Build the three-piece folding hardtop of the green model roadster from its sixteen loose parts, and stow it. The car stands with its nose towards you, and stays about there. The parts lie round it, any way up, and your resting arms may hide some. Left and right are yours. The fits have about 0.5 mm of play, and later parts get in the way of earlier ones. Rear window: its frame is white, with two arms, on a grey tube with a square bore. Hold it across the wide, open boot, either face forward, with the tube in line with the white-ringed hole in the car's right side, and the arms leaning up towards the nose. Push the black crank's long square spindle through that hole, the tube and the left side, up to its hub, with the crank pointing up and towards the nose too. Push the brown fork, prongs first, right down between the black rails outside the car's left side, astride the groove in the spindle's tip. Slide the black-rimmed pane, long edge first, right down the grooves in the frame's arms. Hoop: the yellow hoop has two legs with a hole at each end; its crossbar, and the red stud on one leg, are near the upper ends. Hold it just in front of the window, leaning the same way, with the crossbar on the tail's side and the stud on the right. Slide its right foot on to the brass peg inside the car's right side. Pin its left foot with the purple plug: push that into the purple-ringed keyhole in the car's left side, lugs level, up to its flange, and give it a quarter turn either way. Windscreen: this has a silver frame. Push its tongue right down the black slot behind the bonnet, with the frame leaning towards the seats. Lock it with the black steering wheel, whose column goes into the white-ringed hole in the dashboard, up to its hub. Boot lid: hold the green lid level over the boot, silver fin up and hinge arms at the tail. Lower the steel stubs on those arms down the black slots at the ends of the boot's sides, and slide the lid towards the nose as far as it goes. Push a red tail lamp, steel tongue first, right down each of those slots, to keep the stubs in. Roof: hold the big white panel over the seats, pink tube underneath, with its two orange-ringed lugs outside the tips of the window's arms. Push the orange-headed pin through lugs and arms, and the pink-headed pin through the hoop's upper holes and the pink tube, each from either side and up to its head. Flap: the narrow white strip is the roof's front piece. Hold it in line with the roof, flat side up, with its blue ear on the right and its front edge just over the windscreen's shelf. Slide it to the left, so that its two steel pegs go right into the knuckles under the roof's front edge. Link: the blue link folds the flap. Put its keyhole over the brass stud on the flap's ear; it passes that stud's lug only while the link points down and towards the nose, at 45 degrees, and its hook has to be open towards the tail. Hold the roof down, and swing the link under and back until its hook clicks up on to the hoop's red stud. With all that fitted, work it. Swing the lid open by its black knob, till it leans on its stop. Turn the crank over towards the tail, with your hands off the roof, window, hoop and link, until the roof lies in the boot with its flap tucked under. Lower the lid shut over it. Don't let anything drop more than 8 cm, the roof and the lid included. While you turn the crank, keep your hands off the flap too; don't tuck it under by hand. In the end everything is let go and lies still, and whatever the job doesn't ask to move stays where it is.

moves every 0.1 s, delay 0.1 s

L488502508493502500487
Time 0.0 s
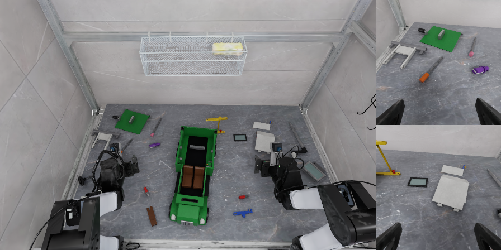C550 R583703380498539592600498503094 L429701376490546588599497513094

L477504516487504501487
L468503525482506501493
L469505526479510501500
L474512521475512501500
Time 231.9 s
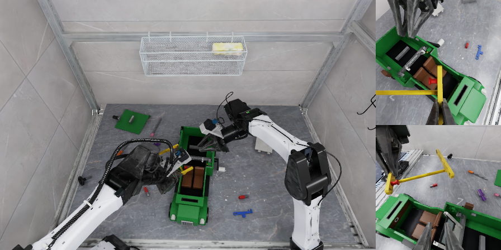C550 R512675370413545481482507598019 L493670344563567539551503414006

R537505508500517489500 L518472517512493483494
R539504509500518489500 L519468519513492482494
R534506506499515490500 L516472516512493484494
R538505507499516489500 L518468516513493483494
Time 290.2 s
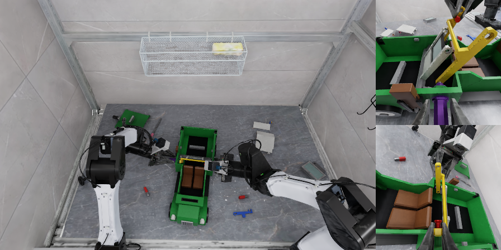C550 R516689362418542538514449585011 L485703377593535487485502401028

L495510500496499499500
L495510500496499499500
L495510500496499499500
L496508500497499499500
L497505500
hold
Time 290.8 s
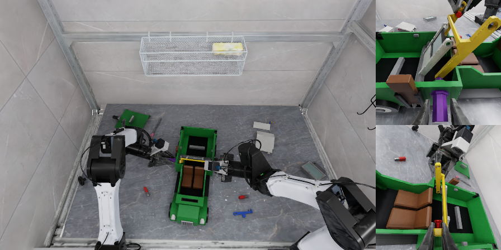C550 R516689362418542538514449585011 L483706377593534487486499401028

hold
hold
L500500500500500499471
L500500500500500499471
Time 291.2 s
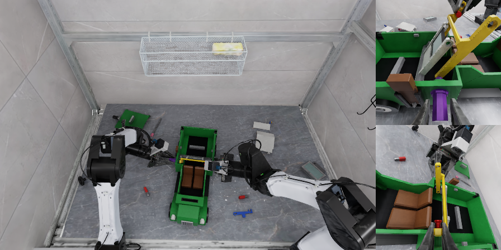C550 R516689362418541538514449585011 L484706377593534487486500401016

L500500500499500500484
L500500500499499500484
L500500500499499500484
hold
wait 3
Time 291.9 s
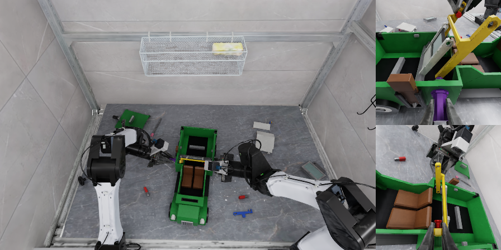C550 R516689362418541538514449585011 L484706377593533487486499401016

L501499499505500501490
L502499499510501502490
L503498499514502503490
L503497499517502504490
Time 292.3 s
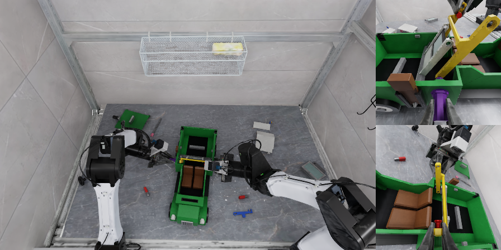C550 R516689363418541538514449585011 L484706377594533489487504401016

L501497500521501503490
L500497500526501503490
L500497501528501502490
L500498500529501501490
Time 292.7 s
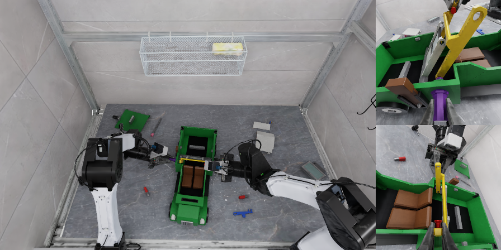C550 R516689362418541538514449585011 L484705377594534497488525404016

L500498500529501500490
L501498500530501499490
L501498500530501499490
L502498499530501499490
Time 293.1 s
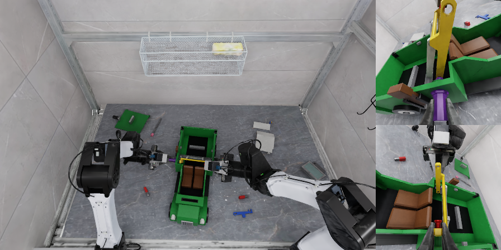C550 R516689362418542538514449585011 L484705377595531506489551414016

L501498499530501499490
L501498499530501498490
L501498499530501498490
L502498499530501498490
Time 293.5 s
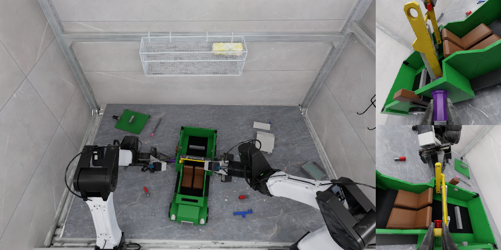C550 R516689362418542538514449585011 L483704377596525514491573433016

L502498499530500498490
L502498498529500497490
L502498498529501497490
L502499498529501496490
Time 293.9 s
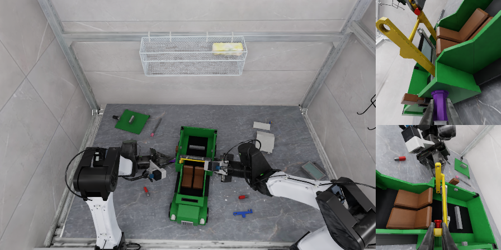C550 R516689362418542539514449585011 L483704377596518522493590456016

L502499498529502496490
L502499498529501496490
L502499498528501496490
L502499498528500496490
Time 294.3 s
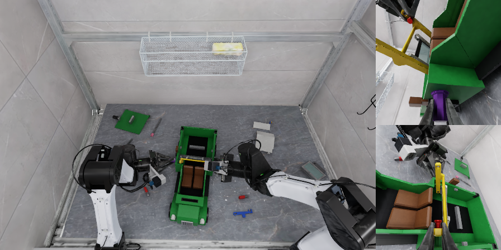C550 R516689362418542539514449585011 L484703377597507523497599484016

L501499498520499497490
L501498498512499499490
L501499498505499499490
L502499498
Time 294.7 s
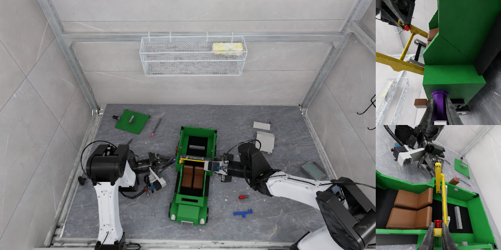C550 R516689362418542539514449585011 L483703376597502524499600499016

L502499498
L502499498
L501499498
L501499498
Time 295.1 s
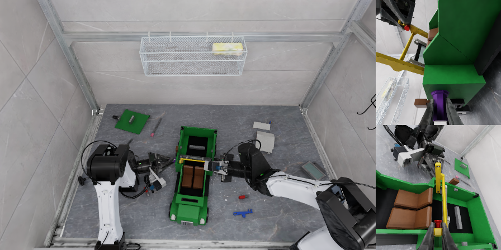C550 R516689362418542539514449585011 L483703376597501524499600499016

L501499498
L501499498
L501499498
hold
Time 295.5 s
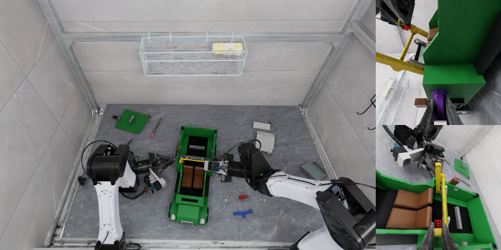C550 R516689362418542539514449585011 L483703376597501525499600499016

hold
L501501501500499500490
L501502503498499500490
L501502503
L501502504
L500502504
L500502504
L500502504
L500502504
L500502504
L500502504
L500502503
L500502503
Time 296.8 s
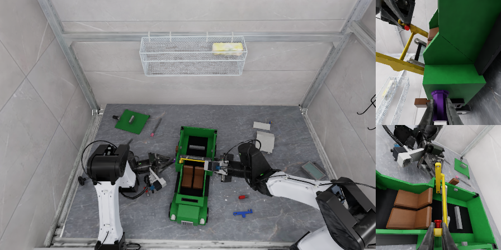C550 R516689362418542539514449585011 L483703377597501525499600499016

L500502503
L500502503
L500502503
L500501503
R499500500500500499514 L500501503499498500514
R499500500500500499505 L500501502499498500512
L500501502500498500511
R503510499496501497500 L500499502
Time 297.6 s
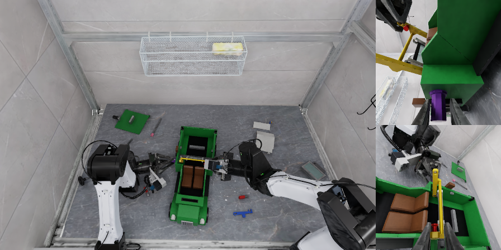C550 R515684364415535540516445582016 L483704377597502525499600496028

R505520497493501494500 L500498502
R506523497492501494500 L500497502
R505523497492501494500 L500496502
R505523497492502494500 L500496502
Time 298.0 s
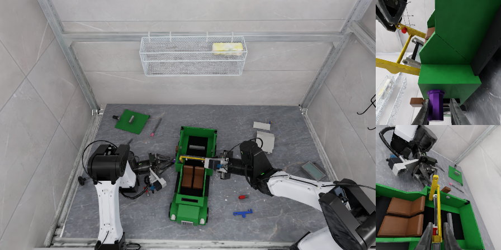C550 R514683363415535539515445582016 L483705377597502525499600496028

R505523496493502494500 L500496502
R506522498493502494500 L499495500503500500500
R508521500493503494500 L498494498504501500500
R507513499493503494500 L490494496504501500500
R506505498493502494500 L483494495504501500500
R506497497493502494500 L477494492504501500500
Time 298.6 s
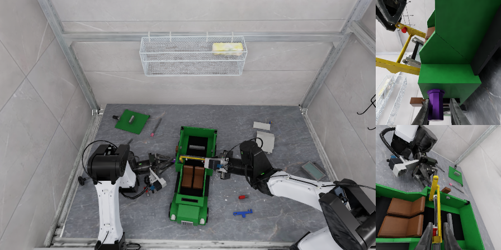C550 R514681364415534539516444582016 L482705377597502526500600496028

R506495497493502493500 L474494490504501501500
R507499495491502492500 L475493488505502501500
R507505494489502491500 L476492488505503501500
R520519495487509493500 L481486490500499500500
